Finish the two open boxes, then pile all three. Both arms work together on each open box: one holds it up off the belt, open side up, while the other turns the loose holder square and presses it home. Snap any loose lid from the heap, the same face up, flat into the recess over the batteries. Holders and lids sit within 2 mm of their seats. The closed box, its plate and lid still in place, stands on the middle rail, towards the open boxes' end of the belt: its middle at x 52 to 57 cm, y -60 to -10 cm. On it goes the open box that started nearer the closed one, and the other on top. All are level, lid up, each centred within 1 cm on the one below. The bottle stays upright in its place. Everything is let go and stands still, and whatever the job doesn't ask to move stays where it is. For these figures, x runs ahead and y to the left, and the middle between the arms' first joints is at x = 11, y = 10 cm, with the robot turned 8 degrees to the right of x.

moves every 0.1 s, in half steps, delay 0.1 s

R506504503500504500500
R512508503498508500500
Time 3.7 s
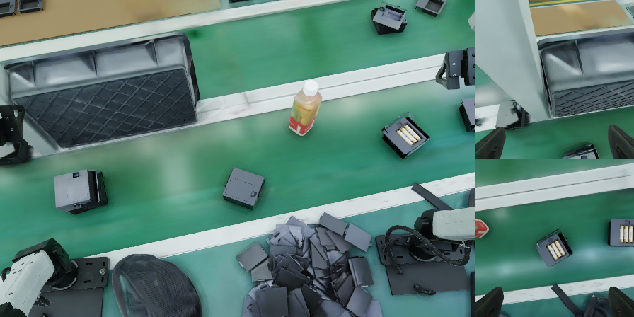C564 R611650365496590544600502506095 L379649348494556582600499508094

R523520509498518500500
R537528514498530500500
R552538522496542500500
R563540527496550500500
R571542532496554500500
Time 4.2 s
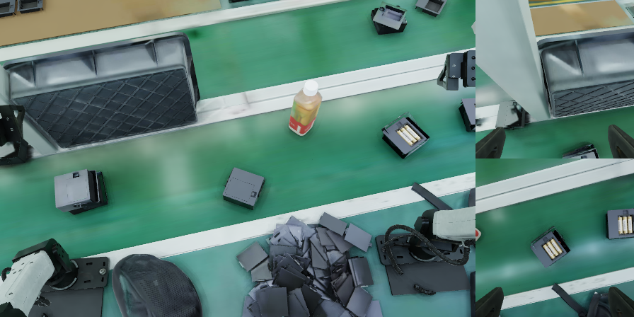C564 R615655366500591541600503493095 L379649348494556582600499508094

R573546530496558500500
R575544530498558498500
R575544530498558498500
R579544531498560498500
R579546531498560500500
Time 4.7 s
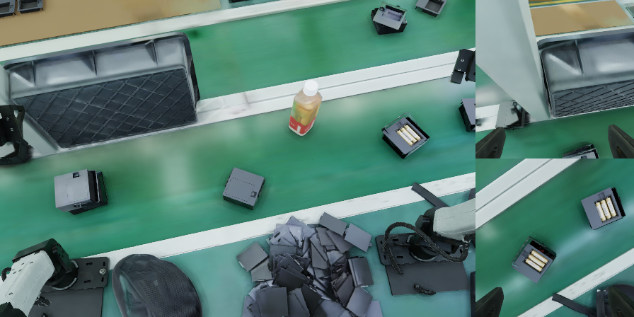C564 R627665370512593533592502461095 L379649348494556582600499508094

R580548527498560500500
R578550524498560500500
R578550524498560500500
R578552524498558500500
R578550524498560500500
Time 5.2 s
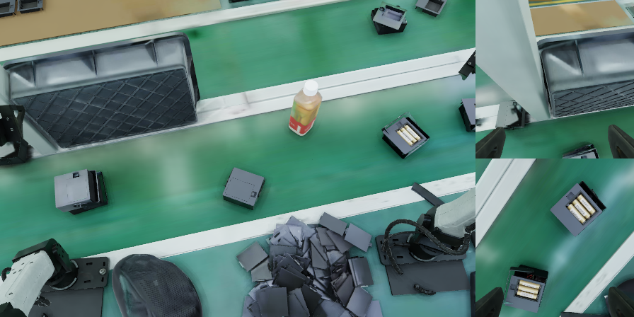C564 R642677376521595522571501429095 L379649348494556582600499508094

R578544526500560500500
R577540528502560498500
R577536528502560496500
R576540526502560496500
R574542526500560498500
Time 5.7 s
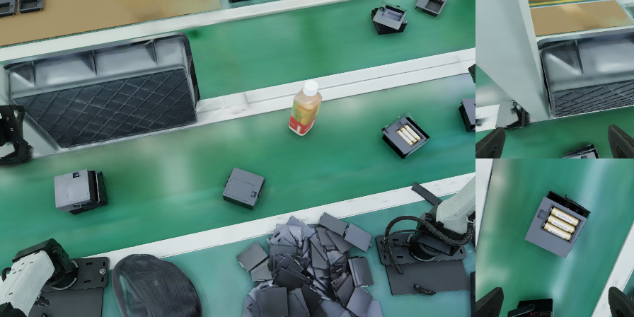C564 R655689381524596511543499410095 L379649348494556582600499508094

R570546522500558498500
R564544519500554498500
R545532509500540498500
R536526506500532498500
R530524505500526496500
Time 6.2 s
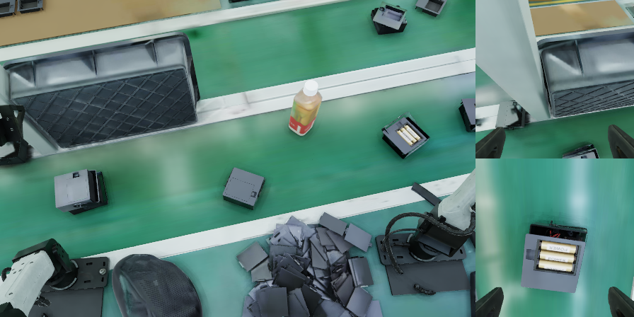C564 R663698384524597503518499402095 L379649348494556582600499508094

R528526505500522496500
R526522503498518496500
R520520500498514496500
R518518498496510496500
R516520498496508496500
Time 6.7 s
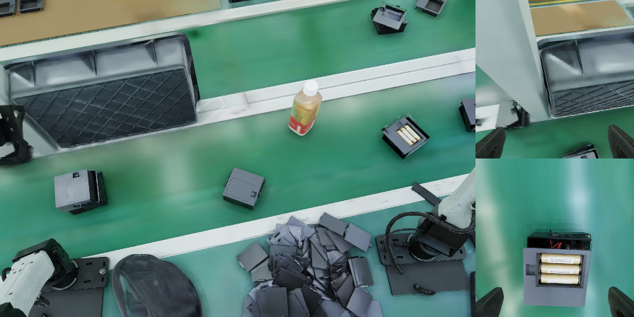C564 R666702386524597503508501400095 L379649348494556582600499508094

R515524494494508497500
R511526491494506497500
R509528487492506497500
R508530485492506499500
R507524487492506499500
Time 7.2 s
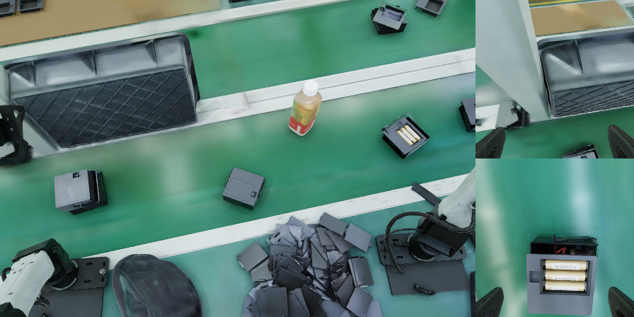C564 R666704387525597504507502400095 L379649348494556582600499508094

R507520487492504499500
R508518485492504499500
R508516485492504499500
R508516485492504499500
R506516485490504499500
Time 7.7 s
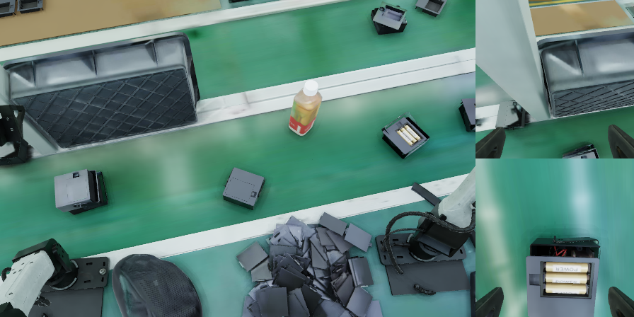C564 R667705387525597504506503400095 L379649348494556582600499508094

R505514487492504499500
R503510488494502499500
R501504492
R501500494
hold
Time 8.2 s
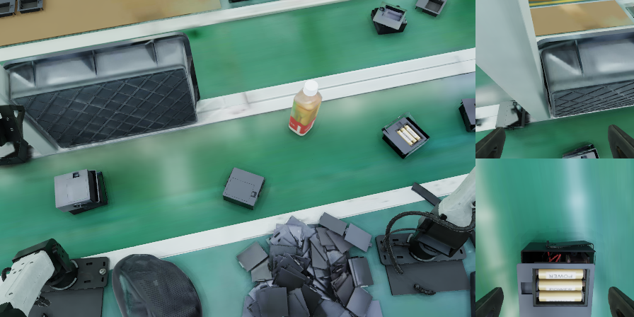C564 R668707385526597501505499400095 L379649348494556582600499508094

R500496500
R500496502
R500496502
R500496502
R500496502
R500496502
R500496502
R500496502
R500496502
R500496502
R500496502
R500496502
R500496502
R500496502
R500502500
R500508500
R500508500
R500514498
R500518498
R500516498
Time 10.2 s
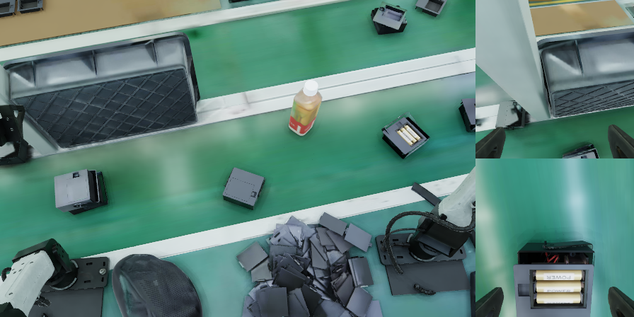C564 R668708385526597500505499400095 L379649348494556582600499508094

R500512498
R502506500
R502506500
R500506500
R500506498
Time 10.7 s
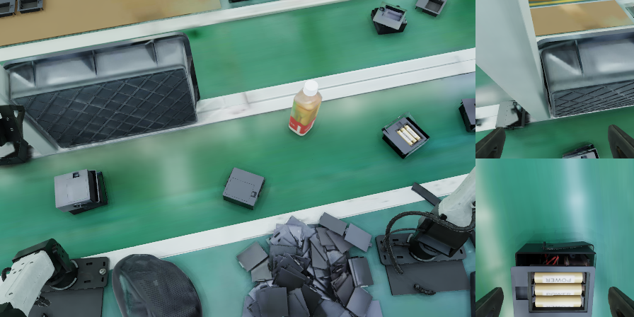C564 R668710385526597500505499400095 L379649348494556582600499508094

R500506498
hold
hold
R500506500
R500512500
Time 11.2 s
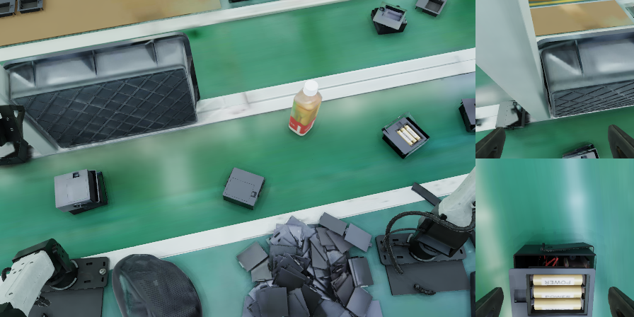C564 R668710385526597500505499400095 L379649348494556582600499508094

R498514500
R500516500
R500518500
R500518500
R500518502
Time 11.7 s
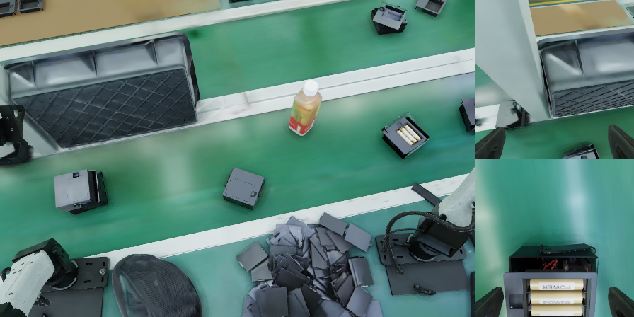C564 R668713384526597500505499400095 L379649348494556582600499508094

R500520502
R500522502
R498524498
R498526498
R498526496
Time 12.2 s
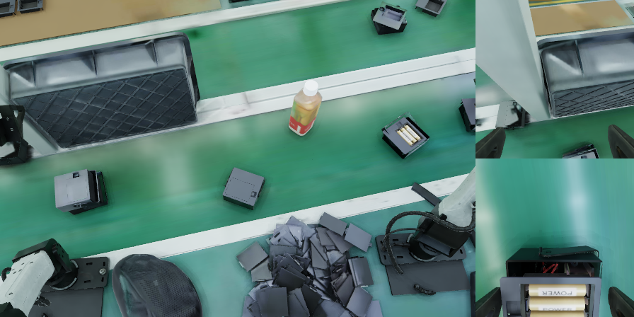C564 R668714384527596501505500400095 L379649348494556582600499508094

R500526498
R500528500
R500528500
R500530500
R498534500
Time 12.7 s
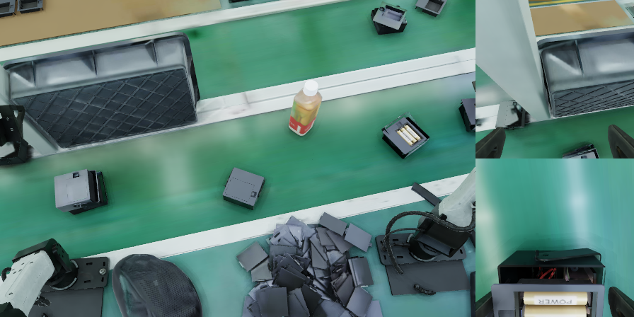C564 R668717384527596502504501400095 L379649348494556582600499508094

R498534498
R496532498494500503500
R498524498
R498520498
R498516500
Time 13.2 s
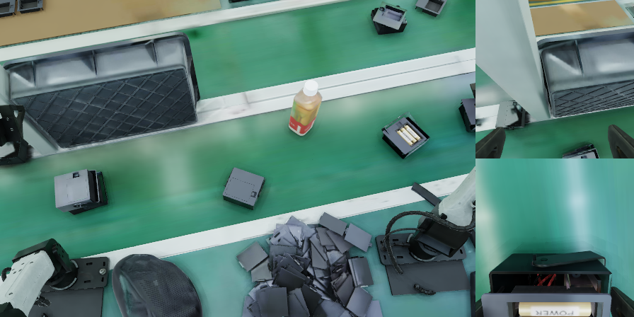C564 R668719384527596501504500400095 L379649348494556582600499508094

R498516500
R500514500
R500508502
hold
R502494504
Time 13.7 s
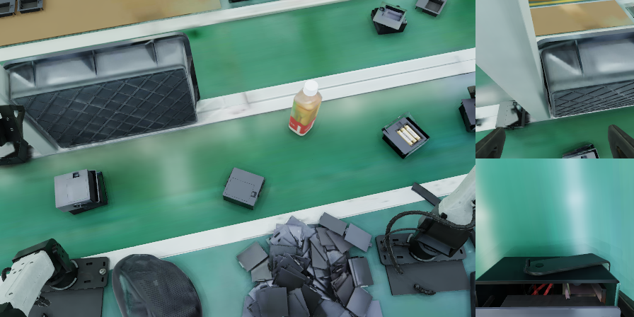C564 R668722383525597499504498400095 L379649348494556582600499508094

R501492506
R502494504
R502494504
hold
hold
hold
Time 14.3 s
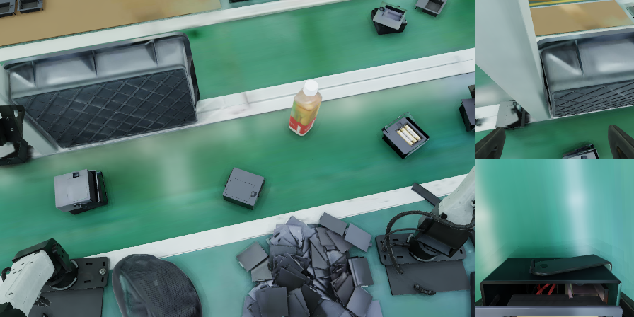C564 R668721384526597500504499400095 L379649348494556582600499508094

hold
hold
R500498498500500500476
R500500498500500500476
R498500498500500500487
R498500498500500500489
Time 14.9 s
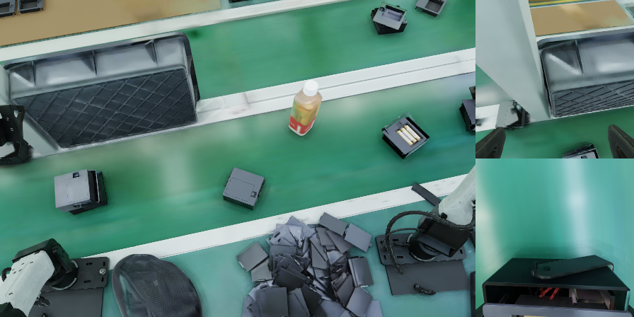C564 R668721384526597500504499400082 L379649348494556582600499508094

R498500498500500500489
R500500498500500500489
R498494498 L510504499502504500500
R498490498 L522506498504508500500
R490474495500496500490 L549516497506520501500
R481460492500494500490 L573516494514528501500
R465444486502486498490 L585512493520534500500
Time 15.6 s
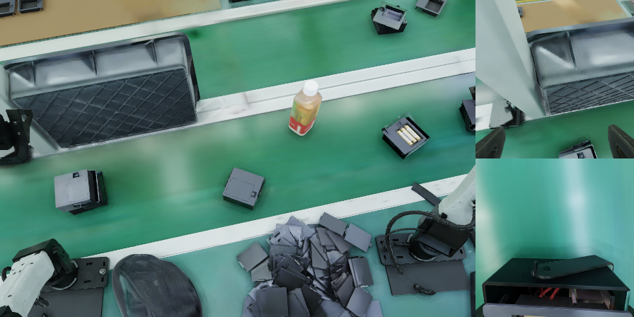C564 R668721384526597500504499400082 L383653348499558582600498503094

R451428485504480498490 L591506496522536498500
R443420484506476499490 L580500501522534498500
R435422485508472499490 L580500503523532496500
R426432478506468499490 L578502500523532494500
R414440473504466502490 L582502501523532494500
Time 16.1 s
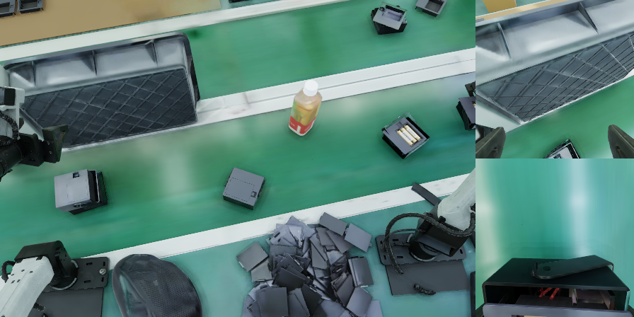C564 R660712381527596504515500401082 L400659346518552583598499479094

R410444474506464503490 L582498501523532492500
R408446476508464503490 L582498501523532492500
R408450474508464503490 L578498500523530490500
R433462483506474505490 L552488504519518492500
R434468481506474505490 L552486504519518490500
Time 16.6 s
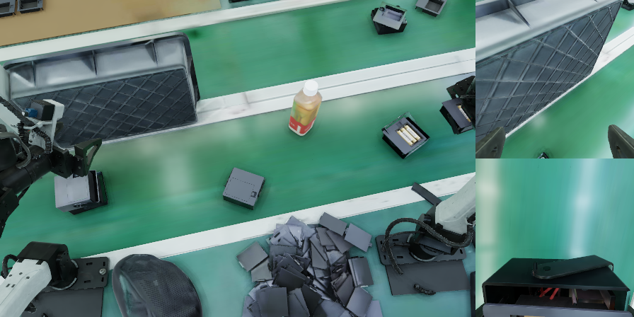C564 R643703376526596511536501407082 L417666344540546579590498455094

R426472476506474505490 L560486504521522490500
R411470470506470505490 L574500500521528490500
R429468482508474505490 L554494500517520490500
R432470481508476505490 L554488502517518488500
R426478476506476505490 L562486503520522486500
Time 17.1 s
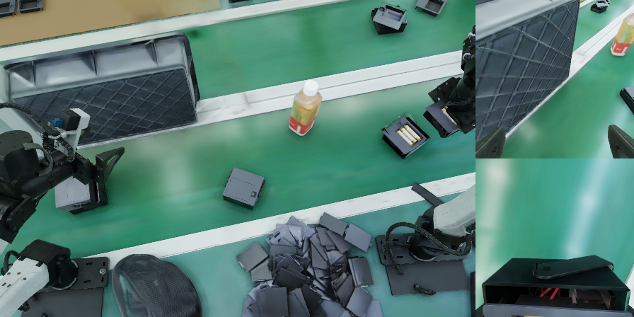C564 R631699372523596516549503413082 L428668343553540575582499443094

R411480466504472504490 L579498498520530486500
R430480476506478505490 L556494502515522488500
R434480475505480507490 L558494502515522488500
R429484472505480507490 L566488501518524486500
R411484466503476506490 L585496495518532484500
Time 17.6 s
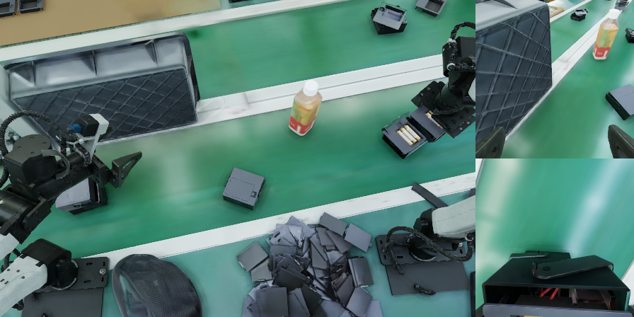C564 R618697368520596520562504421082 L440671342565533568572499431094

R431486472503482506490 L563492497514524485500
R435486471503486506490 L561488496514524483500
R431492468503486506490 L567484495516526482500
R414490463503480506490 L583488491518534480500
R437490471503486506490 L563486493516526484500
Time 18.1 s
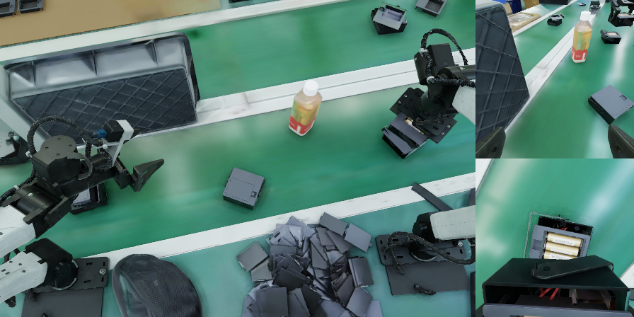C564 R602696363515596524574505433082 L453676342577529556559498420094

R443490472503488506490 L563486493514526481500
R439492469503488506490 L568480489516528480500
R420494461503482506490 L584486487516534478500
R441492470504488504490 L562486489512526481500
R445492472504490504490 L560480488514528479500
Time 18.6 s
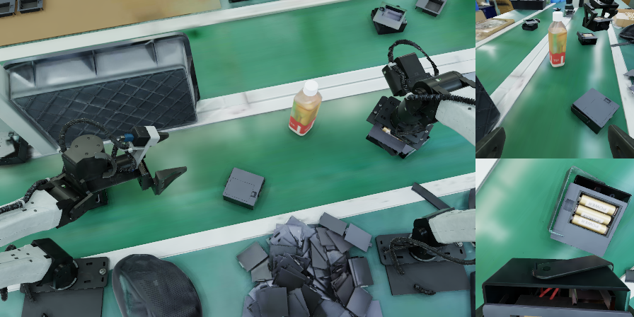C564 R589695359510596526582507443082 L464682341586526544547497412094

R441494472504490504490 L566474489517530476500
R423492466504484504490 L582488485514536477500
R444492474504490504490 L564478487512528479500
R448492476504492502490 L567460491517528476500
R442492480504492502490 L575452496519530472500
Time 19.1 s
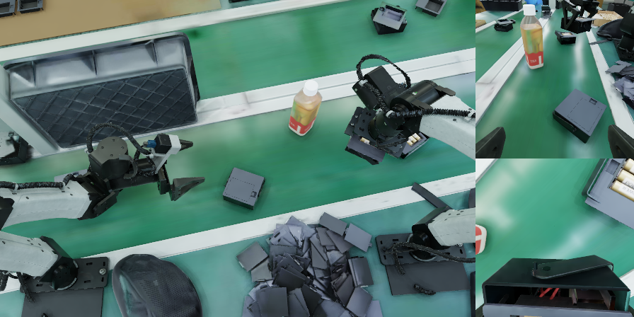C564 R575695353505596528588509453082 L476688339593520530531495405094

R424492474504484502490 L589470493515536473500
R441492484502490504490 L565474491510528479500
R441488490504492504490 L562472489510528479500
R433484489505490507490 L566472487511528477500
R413486483505484507490 L580484488509532477500
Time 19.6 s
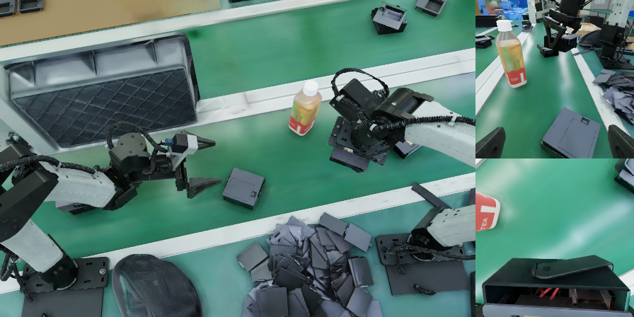C564 R564696349502596527592509462082 L487689338598512516516496401094

R435486487503490506490 L560490486506526483500
R435486491505492507490 L552484487506522485500
R429484490505490507490 L552478487508520485500
R409484484505484507490 L562486489506520485500
R431486491503488506490 L547494489503516488500
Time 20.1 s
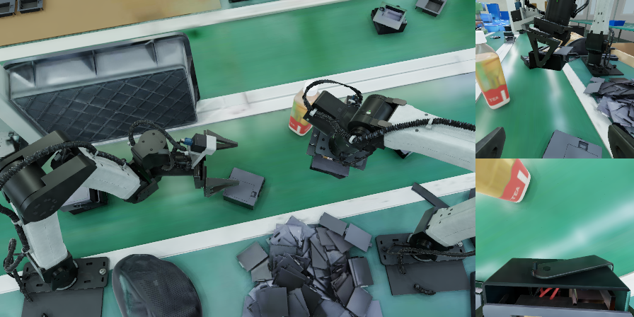C564 R551695344498596527596510473082 L499690337600505503503497400094

R433486491503490506490 L537496490503512492500
R427486490503488508490 L531490493503508494500
R415484485503484508490 L535488496503506492500
R431486487503488508490 L531494495501506494500
R441486490503490508490 L523500496
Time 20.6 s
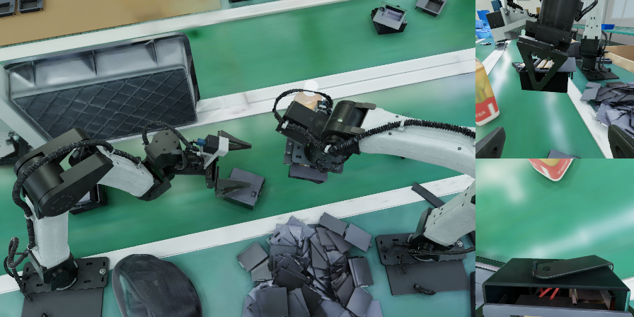C564 R536695340494596527598510486082 L506690336600502497497498400094

R449486492501492508490 L518498500
R447486492501492508490 L516494500
R450486493501492506490 L516494502
R459488492501494506490 L514496501
R464488494501494506490 L514498501
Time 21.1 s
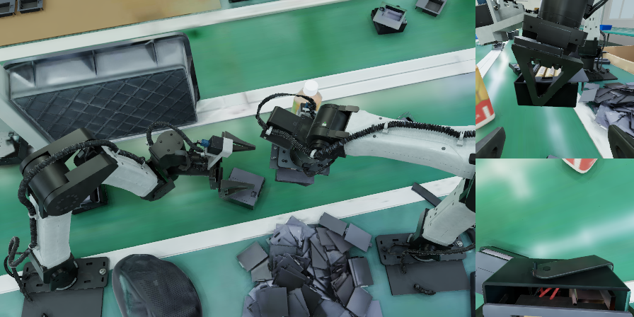C564 R529694339492596527599511490082 L507690336600502496496498400094

R468488495501496506490 L512498501
R468488495501496506490 L512498501
R468488495499494506490 L512498503
R468488495499494506490 L512496503
R474490495499496506490 L508496503
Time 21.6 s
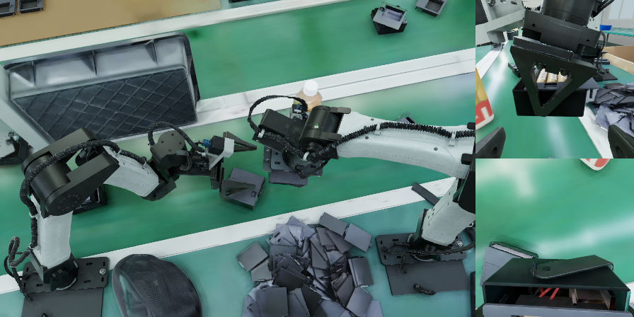C564 R525694338490596527599512493082 L508690336600501495495498400094

R479490494499496506490 L504496500
R485492494499496506490
R484490496
R486492497
R487492495
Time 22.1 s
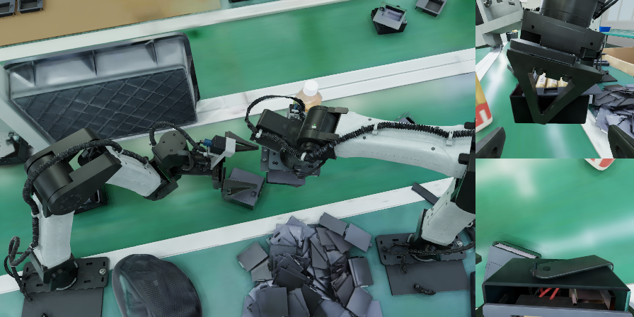C564 R524694338490596527599512493082 L509690335600500495495498400094

R487492495
R488492497
R492494497
R496498500
hold
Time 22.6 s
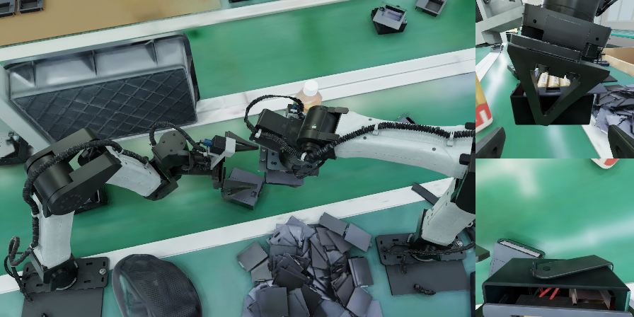C564 R523693337488596527599514494082 L509690336600500495495498400094

hold
L506504503
L510506505500502500500
L513506505
L515506506500504500500
L510504501
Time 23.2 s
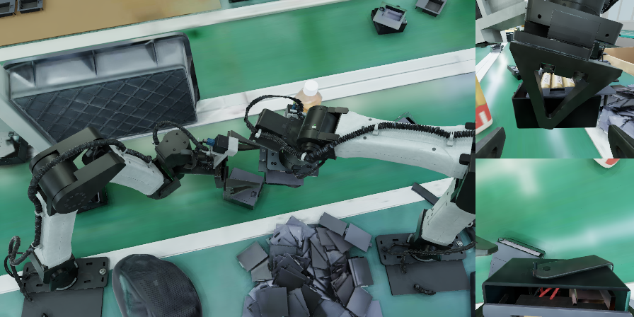C564 R523693337488596526599514495082 L511691337600500494494499400094

L504504498
L498506496
L498506496
L509506495
L517508496
L517508496
L516508498
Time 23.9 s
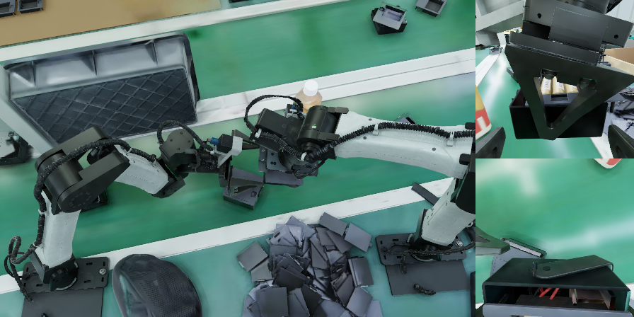C564 R523693337487596527599515495082 L513690336600499493493500400094

L514510500
L516510502
L518512502495498506500
L518514502495498506500
L518516502495498506500
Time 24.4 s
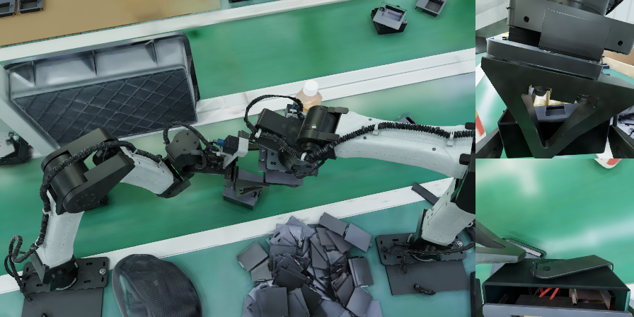C564 R523693337487596527599515495082 L517690336600498492492501400094

L512518503495498506500
L506518505495498508500
L502516504495498508500
L502512504495498506500
L502510504495498506500
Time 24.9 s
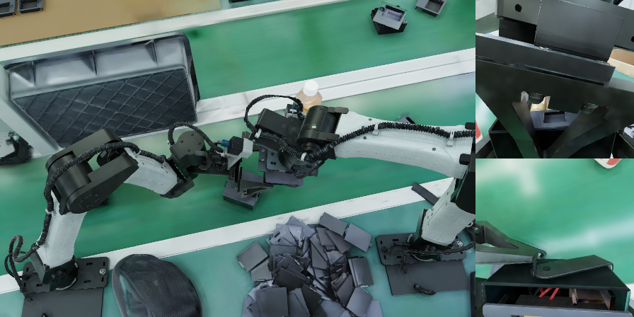C564 R523693337487596527599515495082 L518691335600498492492500400094

L500510504497498506500
L500510504498498504500
L500506502
hold
hold
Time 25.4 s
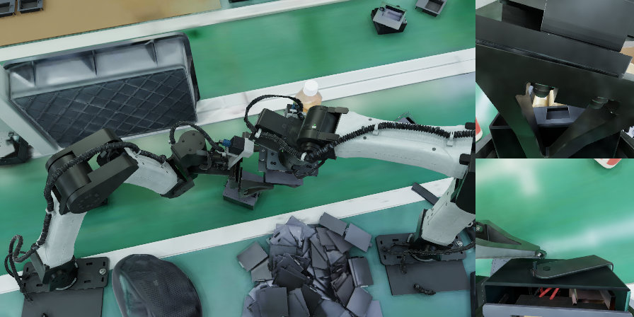C564 R523693337487596527599515495082 L518692336600500493493498400094

L500500500500500500466
L500500500500500500466
L500500500500500500478
L500500500500500500478
L500500500500500500478
R500500500500502500514
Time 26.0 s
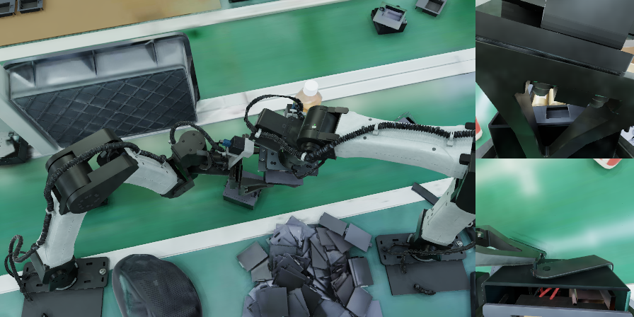C564 R523693337487596527599515495082 L518692336600500493493498400083

R500500498500502500514
R500500500500502500510
L500490500
L500482500505500494490
L500482500505500494490
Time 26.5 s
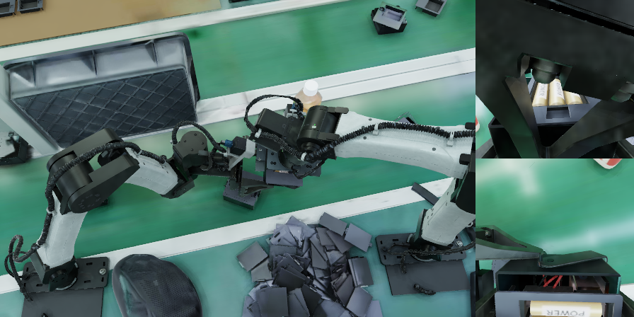C564 R523693337487596527599515495094 L518694336600503493493496400083

R500492498 L500482500505500494490
R500486498 L500482500505500494490
R503474492508502497500 L500482500505500494490
R503468488515502494500 L500482500505500494490
R509474487515502492500 L500484500505500494490
R511474487519504492500 L500488500
R511474489523506492500 L500494500
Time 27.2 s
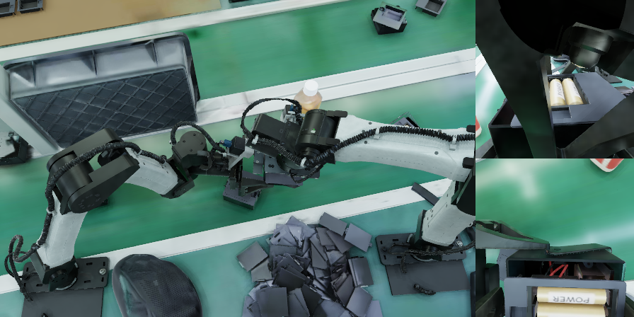C564 R521690335488594532599514495094 L518693336600501493493498400083

R513472489523506492500 L500496500
R513470491523506492500
R512472499521506494500
R512472499521506494500
R514474498521506492500
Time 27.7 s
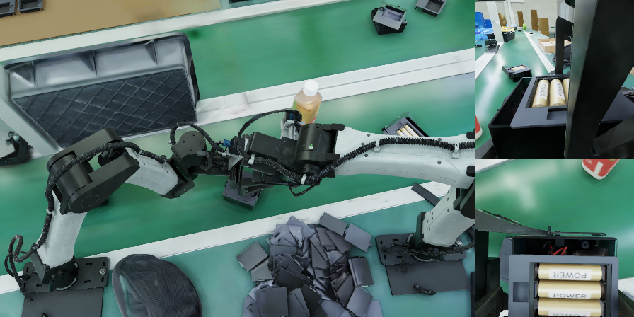C564 R522688332492590542599511495094 L518692336600500493493498400083

R514476498519504494500
R514482501515504496500
R513486505511504495500
R513488505508504497500
R512488505506502497500
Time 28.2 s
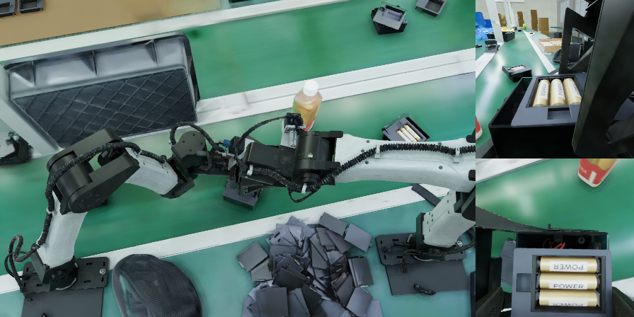C564 R522686332493588547599510495094 L518692336600500493493498400083

R512490503506502497500
R512490503504500496500
R510492501
R506496501
hold
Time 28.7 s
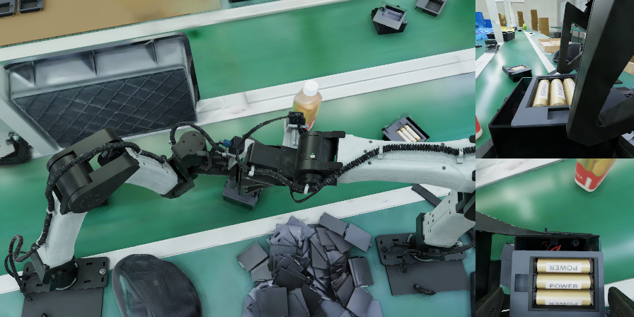C564 R523685332494587550599510494094 L518693336600500493493498400083

hold
hold
hold
hold
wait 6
R500502500500500500477
